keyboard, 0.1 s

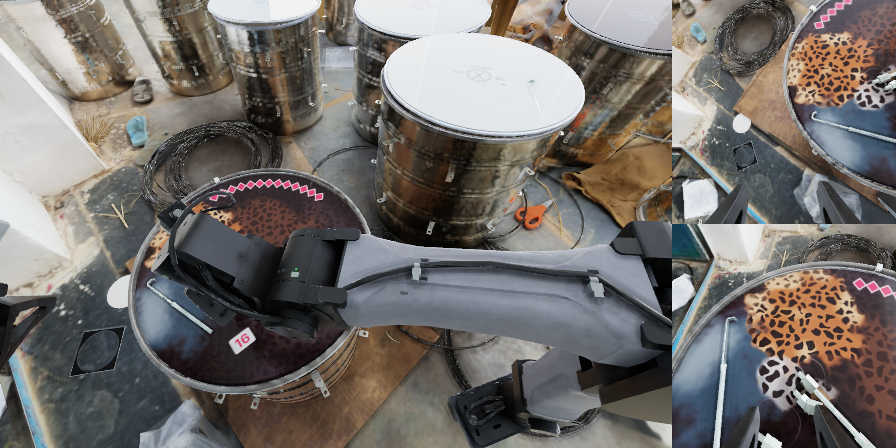R -185 399 188, -61 66 44, 60 3 80, 41. L -357 307 115, -4 75 66, 95 24 -22, 51. Camera 922, -2 83 56, 100 3 0

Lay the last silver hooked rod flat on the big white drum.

R> a12 f2 s9 q2 z3 L> x1
